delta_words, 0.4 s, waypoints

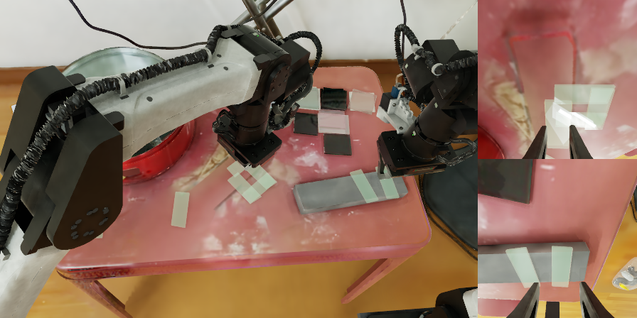R 292 519 269, 1 100 0, 99 -1 15, 42. L 27 538 298, -2 100 -2, 68 0 -74, 22. Camera 582, 3 87 49, 100 -3 0

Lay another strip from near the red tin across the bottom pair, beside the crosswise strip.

R right 3 down 15 near 4 tipnear 1 cw 1 open 1 L down 9 near 6 tipaway 0 close 5
